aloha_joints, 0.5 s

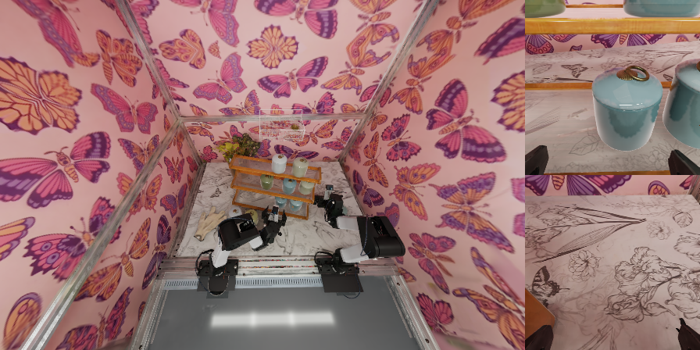R joints 1 86 21 39 6 1, 374 -311 80, 89 -7 -44, -7 -100 2, 94. L joints -65 114 31 69 -49 -9, 279 -4 78, 95 -27 -17, -28 -96 -3, 93. Camera -114 70 893, 63 0 -77, -1 -100 -1
[-1.142, 1.996, 0.544, 1.198, -0.847, -0.155, 0.99, 0.020, 1.503, 0.367, 0.677, 0.100, 0.013, 1.00]

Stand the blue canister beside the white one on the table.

[-1.109, 2.063, 0.584, 1.227, -0.743, -0.153, 1.00, 0.020, 1.503, 0.367, 0.677, 0.100, 0.013, 1.00]
